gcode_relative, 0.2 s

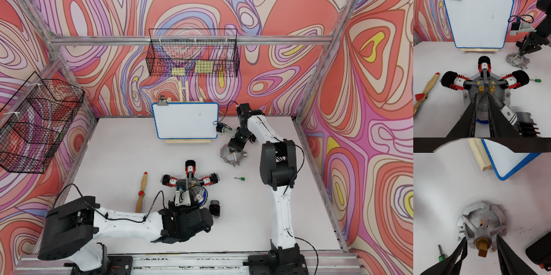R 490 -187 67, 13 27 -95, 90 -44 0, 47. L 233 20 129, 93 1 -37, 2 -100 2, 15. Camera -124 -58 881, 64 0 -77, -1 -100 0

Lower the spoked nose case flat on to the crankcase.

T1 G91 G1 X0.0 Y0.0 Z0.0 A-0.1 B0.0 C0.1 S47.7
T2 G91 G1 X-0.2 Y0.3 Z-0.3 A0.0 B-0.1 C0.3 S15.2
